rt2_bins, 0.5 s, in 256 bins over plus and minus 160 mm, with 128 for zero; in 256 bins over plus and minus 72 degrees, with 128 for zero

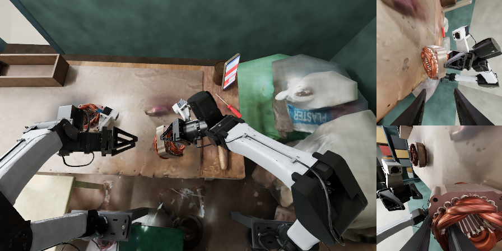R 285 97 102, -11 83 -55, 4 -54 -84, 28. L 258 201 129, 15 -91 -39, 8 -38 92, 53. Camera 105 15 702, 36 2 -93, 5 -100 0

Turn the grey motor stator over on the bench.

0 123 123 120 89 123 130 255 128 128 128 128 128 128 109
